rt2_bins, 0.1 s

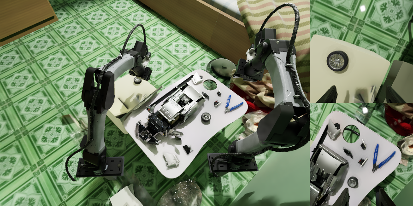R 311 -335 494, 33 4 -94, -32 -94 -15, 42. L 468 101 335, 32 -15 -93, -45 -89 -2, 66. Camera -181 34 1121, 52 1 -86, -3 -100 -3

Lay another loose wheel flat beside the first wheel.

0 128 128 128 128 128 128 139 134 137 122 128 129 129 75
